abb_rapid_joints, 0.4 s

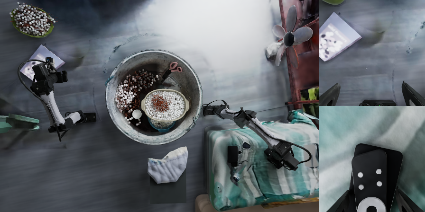R joints -141 102 122 -80 -3 -6, -310 -757 318, -35 -36 -86, -71 70 0, 66. L joints 12 78 98 -85 5 10, 274 537 308, 44 0 -90, 1 -100 0, 92. Camera 6 -1 1635, 3 -4 -100, -6 -100 4
T_ROB_R: MoveAbsJ [-141.4,102.3,122.5,-80.4,-3.2,-5.6], vmax, fine, tool0;
T_ROB_R: g_MoveTo 66.0;
T_ROB_L: MoveAbsJ [11.6,77.8,98.0,-84.9,5.4,10.4], vmax, fine, tool0;
T_ROB_L: g_MoveTo 91.8;

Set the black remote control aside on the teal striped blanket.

T_ROB_R: MoveAbsJ [-141.5,101.8,121.9,-79.5,-4.2,-5.2], vmax, fine, tool0;
T_ROB_R: g_MoveTo 65.7;
